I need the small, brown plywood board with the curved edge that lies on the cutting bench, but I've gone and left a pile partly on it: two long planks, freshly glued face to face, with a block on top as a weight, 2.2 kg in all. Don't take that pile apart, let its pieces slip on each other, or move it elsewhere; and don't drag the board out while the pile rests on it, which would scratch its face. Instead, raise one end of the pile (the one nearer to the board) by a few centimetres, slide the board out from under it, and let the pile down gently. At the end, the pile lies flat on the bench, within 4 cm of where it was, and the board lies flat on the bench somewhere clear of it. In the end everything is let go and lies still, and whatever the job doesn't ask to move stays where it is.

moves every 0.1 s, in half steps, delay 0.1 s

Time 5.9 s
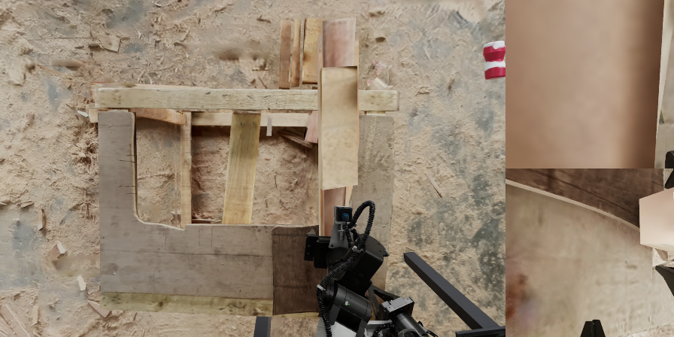C596 R552716168457580542491450586000 L533724197498595530600502498094

R471480512510496503500 L499498492490504497500
R471480510510496503500 L497498492492504497500
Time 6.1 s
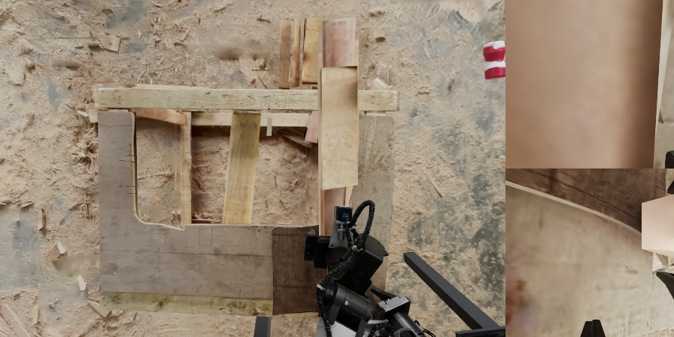C596 R552716168457580542490449585000 L533724197499596529600502498094

R469484508510496501500 L499500490492504499500
R469486508510496501500 L499502492
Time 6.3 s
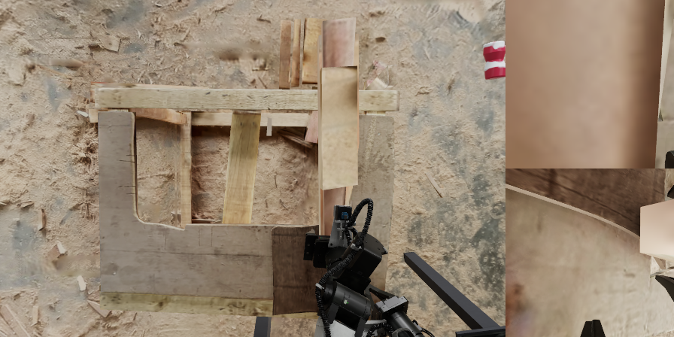C596 R550717168457579543488447584000 L532724197500596527600501497094

R471484510508498501500
R475480509506498503500
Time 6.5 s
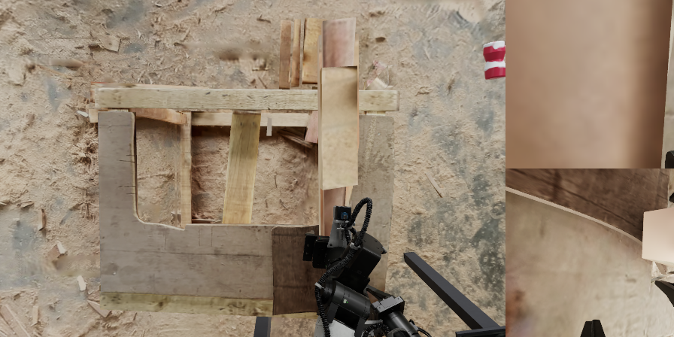C596 R549718168457579544486446583000 L532724196500597525600501496094

R479478509504500503500
R483478508505500505500
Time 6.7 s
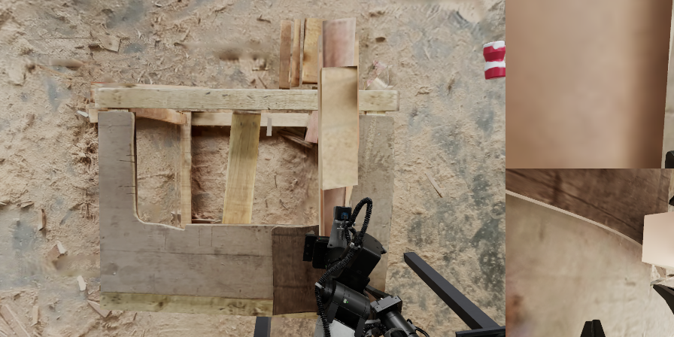C596 R548718169457579544485446583000 L532724196500597525600501496094

R483478508
R485480508
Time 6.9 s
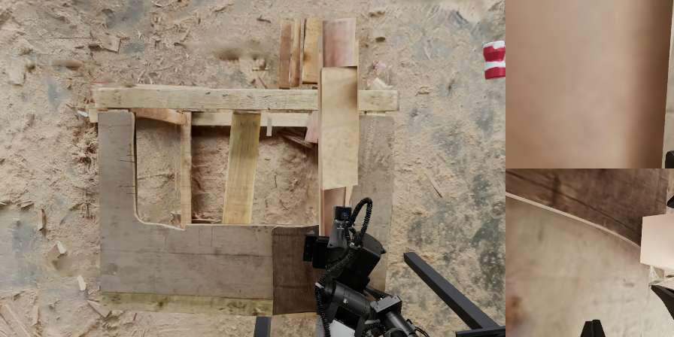C596 R548717169457578545485445582000 L532724196500597525600501495094

R487482508
R489484505
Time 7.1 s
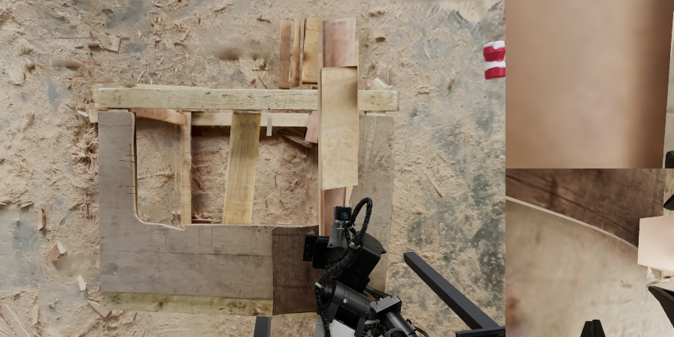C596 R547716169456578545486444582000 L532724196500597525600501495094

R492490503
R498496502
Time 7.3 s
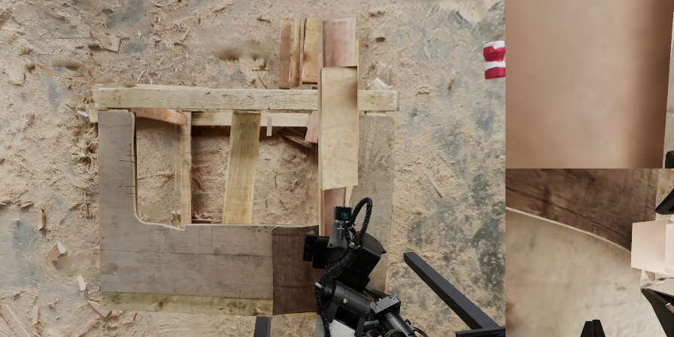C596 R546715169455577546487444582000 L532724196500597525600501495094

hold
hold
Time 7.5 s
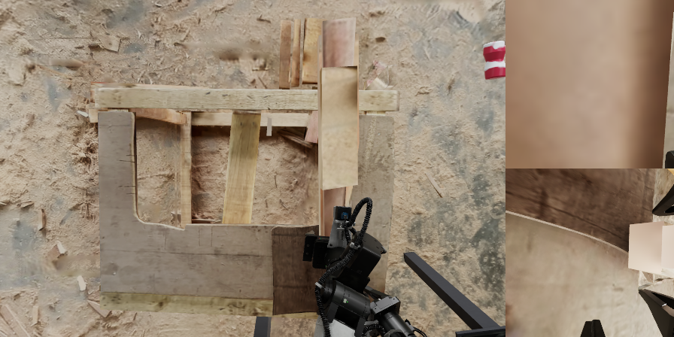C596 R546715170455577546487444581000 L532724196500597525600501495094

hold
R498504500500500496500 L498498502502498500460
R496508500 L498498502502498500460
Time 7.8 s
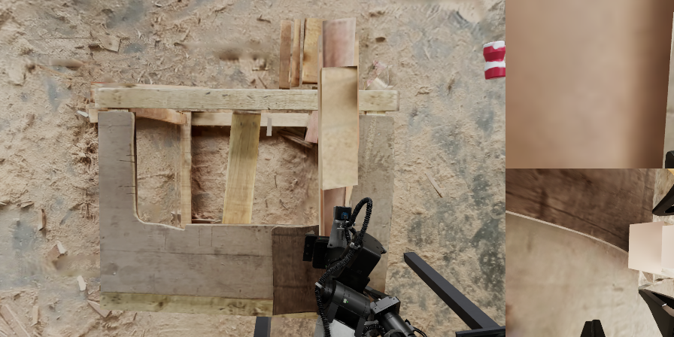C596 R546715170455577546487444581000 L532724196500597525600501495075

R494512501501500492500 L498498500500498500460
R496518498501500490500 L502498500500500498460
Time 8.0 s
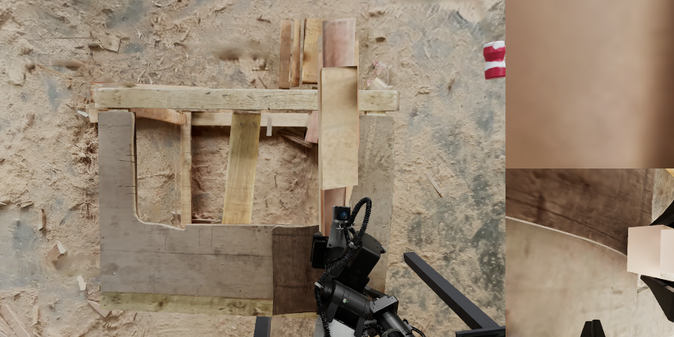C596 R545715170456577546487443581000 L532724196499597525600502496057

R494520499503498488500 L502498500500500498460
R498520500503498488500 L502498500500500498460
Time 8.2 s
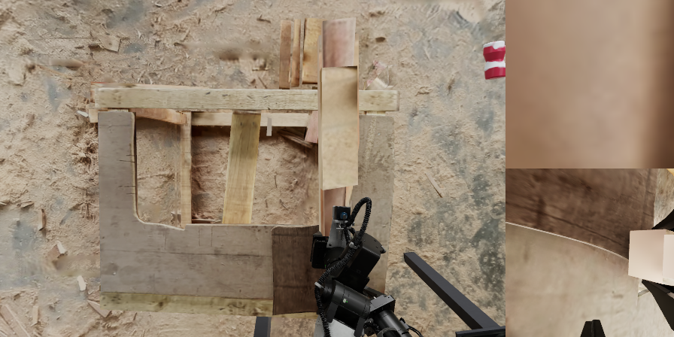C596 R543716170457577547485443581000 L532724196499597525600502496057

R502522500502498486500
R502522500502498486500
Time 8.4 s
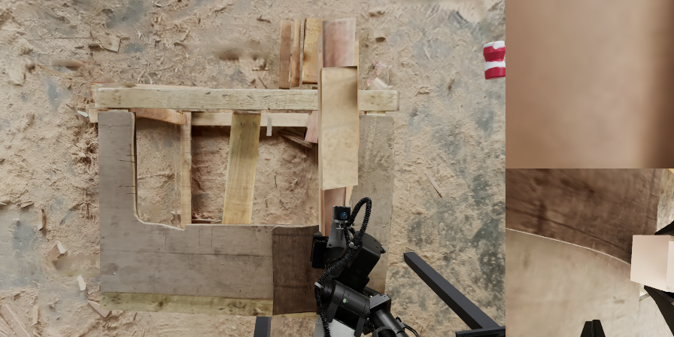C596 R543718170458578547484443580000 L532724196499597525600502496057

R502522498502498484500 L502490500
R502524498502498484500 L502482502496500498490
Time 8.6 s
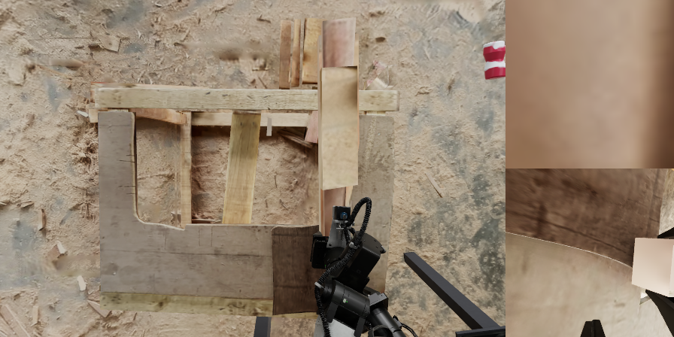C596 R541719171459578548483442580000 L532724196499597525600502496057

R504524500502498484500 L502470504492500497490
R506524499502498484500 L503458508490500497490
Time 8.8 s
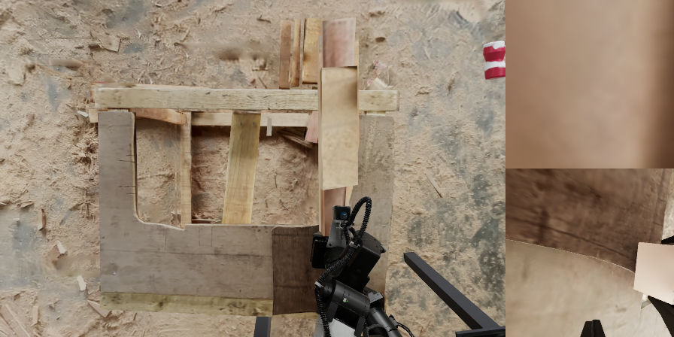C596 R540720171461578548481442579000 L532724196499598522600502496057

R506526499502498484500 L501452508490500497490
R506526497502498484500 L501450508492502497490
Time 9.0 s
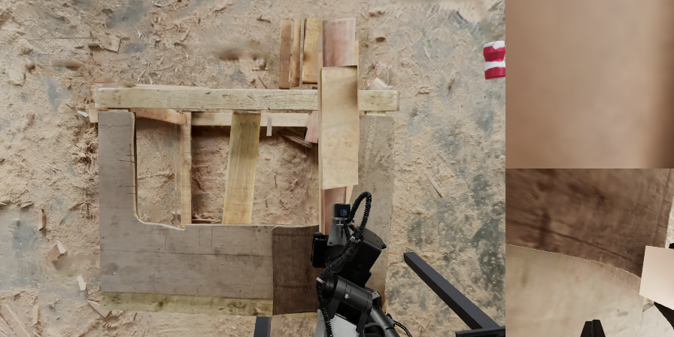C596 R540721171462579548479442579000 L532722196499598518600502497057

R508522497500498486500 L501460508
R510522499501500488500 L499466508
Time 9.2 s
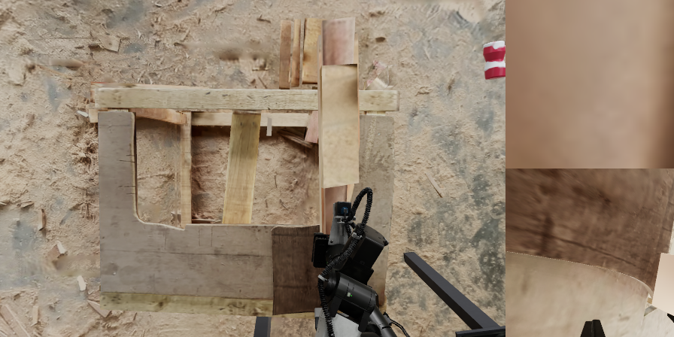C596 R539723171464579549478442578000 L532720196499599515600501497057

R510520499501500488500 L499470508502502498490
R508522499501500490500 L501470510
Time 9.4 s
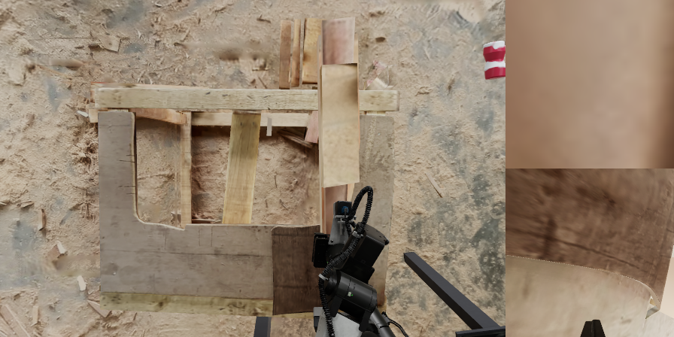C596 R539723171464580549477442578000 L532719196499599514600501497057

R508524497499500490500 L501474510
R510522497499500492500 L501476510
